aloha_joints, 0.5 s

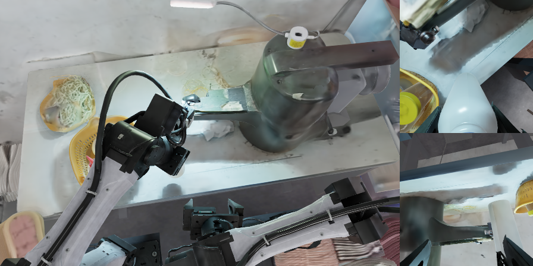R joints 99 77 60 -85 42 -66, 85 -33 165, 68 -5 -73, 15 99 8, 86. L joints -38 76 76 -72 3 4, 214 43 203, 22 -23 -95, -67 -74 2, 56. Camera -18 17 874, 38 -7 -92, -16 -99 1
[-0.663, 1.332, 1.331, -1.257, 0.054, 0.071, 0.62, 1.727, 1.348, 1.054, -1.485, 0.733, -1.147, 0.94]

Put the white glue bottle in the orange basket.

[-0.464, 1.243, 1.475, -1.337, -0.064, 0.127, 0.18, 1.727, 1.348, 1.053, -1.485, 0.733, -1.147, 0.93]
